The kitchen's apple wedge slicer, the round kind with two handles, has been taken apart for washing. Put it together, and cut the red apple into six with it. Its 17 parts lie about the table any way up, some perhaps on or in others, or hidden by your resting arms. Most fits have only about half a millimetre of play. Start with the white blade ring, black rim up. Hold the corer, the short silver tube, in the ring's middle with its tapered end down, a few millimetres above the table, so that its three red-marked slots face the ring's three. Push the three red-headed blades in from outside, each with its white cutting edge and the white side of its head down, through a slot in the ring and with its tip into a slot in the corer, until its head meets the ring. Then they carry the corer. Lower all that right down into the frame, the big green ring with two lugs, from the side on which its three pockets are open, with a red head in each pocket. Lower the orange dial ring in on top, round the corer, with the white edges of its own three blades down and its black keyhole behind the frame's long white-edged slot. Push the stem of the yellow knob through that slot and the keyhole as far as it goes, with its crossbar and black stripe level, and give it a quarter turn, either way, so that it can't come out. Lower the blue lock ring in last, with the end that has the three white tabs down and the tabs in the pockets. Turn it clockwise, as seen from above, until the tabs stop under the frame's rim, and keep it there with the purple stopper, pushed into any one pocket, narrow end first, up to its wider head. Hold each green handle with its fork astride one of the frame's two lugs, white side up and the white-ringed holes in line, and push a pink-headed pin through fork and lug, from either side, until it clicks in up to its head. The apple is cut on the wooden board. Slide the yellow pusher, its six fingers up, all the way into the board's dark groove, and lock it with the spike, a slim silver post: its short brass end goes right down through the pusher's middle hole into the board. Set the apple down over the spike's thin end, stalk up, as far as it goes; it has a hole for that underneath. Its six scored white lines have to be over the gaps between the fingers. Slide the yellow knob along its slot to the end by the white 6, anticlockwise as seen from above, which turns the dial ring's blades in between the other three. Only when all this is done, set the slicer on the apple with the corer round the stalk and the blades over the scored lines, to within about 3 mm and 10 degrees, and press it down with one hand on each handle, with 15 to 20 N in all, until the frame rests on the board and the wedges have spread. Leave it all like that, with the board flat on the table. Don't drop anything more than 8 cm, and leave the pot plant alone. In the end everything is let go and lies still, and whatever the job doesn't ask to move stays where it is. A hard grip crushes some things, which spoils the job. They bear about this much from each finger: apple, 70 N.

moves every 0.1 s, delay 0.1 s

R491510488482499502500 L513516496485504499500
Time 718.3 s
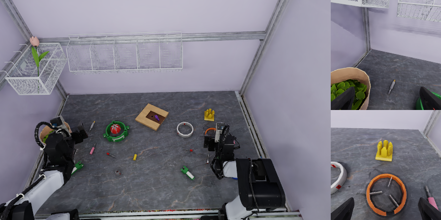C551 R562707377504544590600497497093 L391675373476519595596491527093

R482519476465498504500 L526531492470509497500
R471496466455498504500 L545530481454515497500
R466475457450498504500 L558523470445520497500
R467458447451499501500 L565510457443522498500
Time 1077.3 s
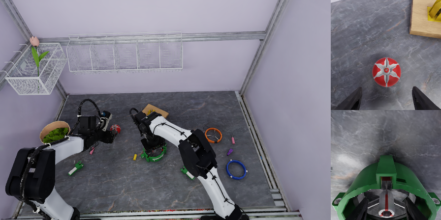C551 R483717360499600500588501548054 L427709385526571565593500463072

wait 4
R503491497499500499500 L503505505
R505483494497500498500 L505510511
R505470494498500498500 L506514515499500500500
R504460496 L507521516
R516451493499496503500 L507522513
R528445489498492506500 L507519511
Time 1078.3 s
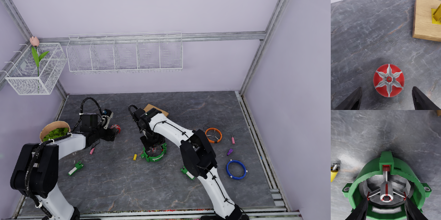C551 R483711360499600499588501548054 L428711389526571565593499464072

R546437485498488511500 L507516510
R556430485499485515500 L507516509499501500500
R559432493502479520500 L506513507
R556437501505474524500 L504511504
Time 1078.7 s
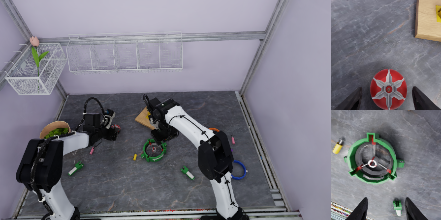C551 R498693359489599499583510555054 L429715392526572565593499463072

R550451519511470528500 L503509501
R545462532515467530500 L503510500
R529482553522468529500 L503510500
R513493572529471527500 L503510500
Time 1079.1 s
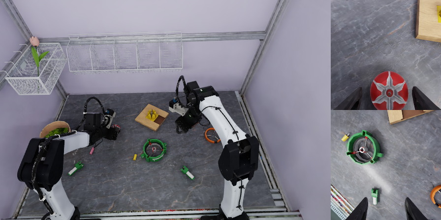C551 R519680369465593504566522572054 L429715393526572565593499463072

R495514580530475523500 L503509500
R485525583529478519500 L503506500
R477530577527483516500 L502502500
R474529574525486514500
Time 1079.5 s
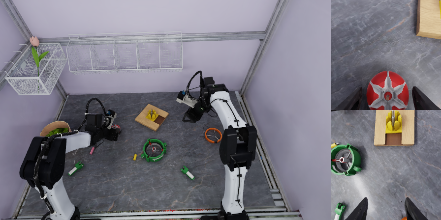C551 R522689392446583514546516587054 L430717392526573564593499463072

R472528564521489512500
R472528558518491510500
R476521541512493508500
R479515528508495507500
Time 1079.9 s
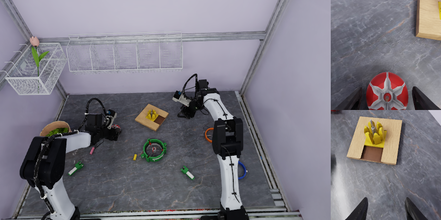C551 R517704411438576521538505593054 L430717393527572564593499463072

R482502515506496506500
R485493508505496505500
R487489504504497504500
R489490503503497504500
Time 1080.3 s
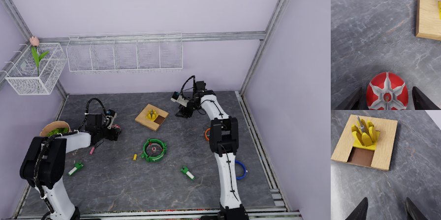C551 R515708415437574523536502593054 L430717393527572564593499463072

R489493501502497504500
R489493501502497504500
R491495500501498503500
R494498500
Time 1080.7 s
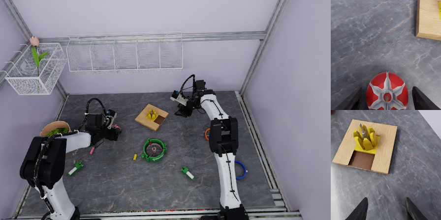C551 R513706416435572523534501594054 L430717393527572564593499463072

R497500500
hold
hold
hold
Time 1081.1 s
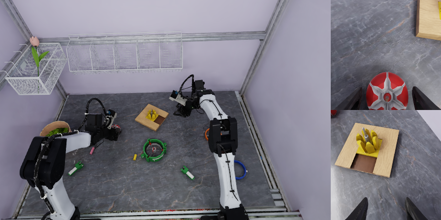C551 R512706416434571523533501594054 L430717393527572564593499463072

L500500500500500500493
L500501500500500500493
L500500500500500500486
L500501500500500500486
L500500500500500500486
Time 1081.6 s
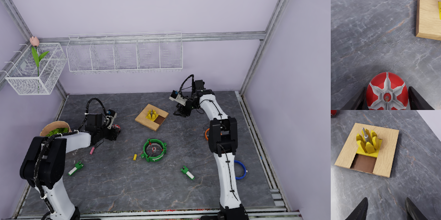C551 R512706416434571523533501594054 L430717393527572564593499463058

L500500500500500500486
L500500499500500500493
L500500500500500500493
L500501500500500500493
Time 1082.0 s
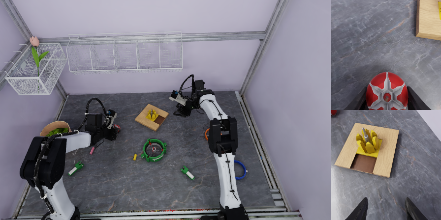C551 R512706416434571523533501594054 L430717393527572564593499463055

L500501500
L500500500
L500500500
L499495497498500500490
L499489494497500500490
L502476494495498501490
L506463494495495501490
